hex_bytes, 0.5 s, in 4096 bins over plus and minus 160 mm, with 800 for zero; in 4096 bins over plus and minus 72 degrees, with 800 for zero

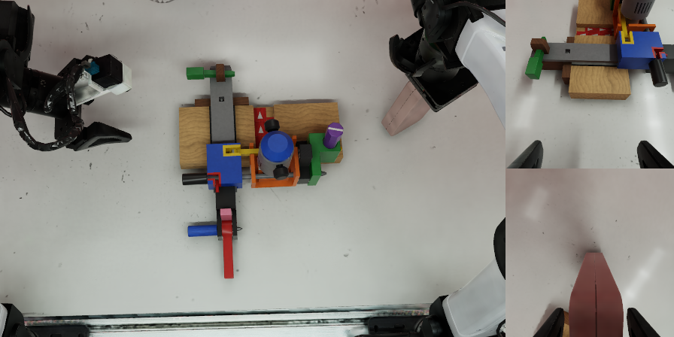R 282 712 360, 22 97 13, 53 0 -85, 54. L -163 755 328, 78 63 6, 9 -1 -100, 76. Camera 854, 4 95 31, 100 -4 0

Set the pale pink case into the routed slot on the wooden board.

8008008008008008006C48067FD8038068048002C7
